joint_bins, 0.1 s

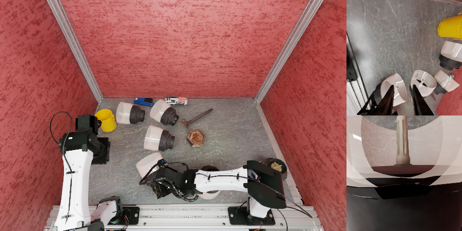R joints 75 102 61 -16 4 47, 118 108 52, 19 50 -84, 49 -79 -36, 76. L joints 11 61 73 -83 1 -82, 198 339 225, 30 5 -95, 95 6 30, 31. Camera -116 59 882, 62 -1 -78, 0 -100 1

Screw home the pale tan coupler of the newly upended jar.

128 125 133 119 128 128 155 128 128 128 128 128 128 84
